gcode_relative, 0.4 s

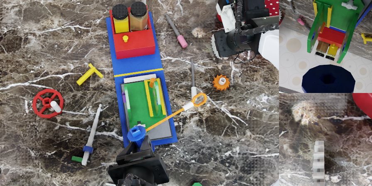R 442 -233 77, 40 9 -91, 27 -96 2, 26. L 141 -1 191, 81 -6 -58, -16 93 -33, 25. Camera 1 -2 853, 36 1 -93, 0 -100 -1

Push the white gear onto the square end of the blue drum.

T1 G91 G1 X-0.2 Y-1.1 Z-0.5
T2 G91 G1 X0.0 Y0.0 Z0.0 A0.0 B0.0 C0.0 S0.0
